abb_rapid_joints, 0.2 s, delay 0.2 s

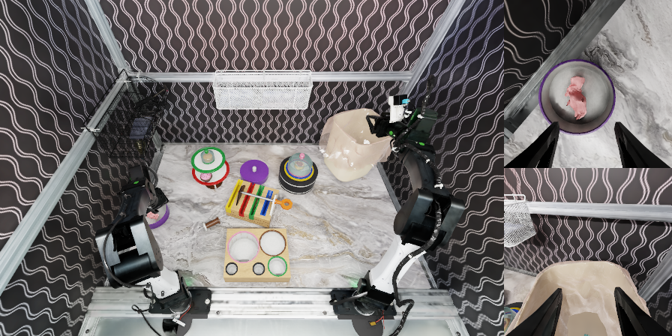R joints -19 110 100 -3 -35 -7, 565 -406 329, 95 26 -18, 27 -96 0, 61. L joints 23 89 60 -39 -6 -17, 311 455 92, 29 25 -92, 66 -75 0, 65. Camera -130 56 870, 63 1 -77, 1 -100 -1
T_ROB_R: MoveAbsJ [-18.9,110.0,100.5,-3.5,-34.8,-7.5], vmax, fine, tool0;
T_ROB_R: g_MoveTo 61.0;
T_ROB_L: MoveAbsJ [23.2,88.5,60.2,-39.4,-6.2,-17.3], vmax, fine, tool0;
T_ROB_L: g_MoveTo 64.9;

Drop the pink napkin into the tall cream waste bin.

T_ROB_R: MoveAbsJ [-18.8,110.1,100.8,-3.5,-34.7,-7.5], vmax, fine, tool0;
T_ROB_R: g_MoveTo 62.1;
T_ROB_L: MoveAbsJ [26.5,92.9,65.0,-46.2,-4.6,-18.5], vmax, fine, tool0;
T_ROB_L: g_MoveTo 64.4;
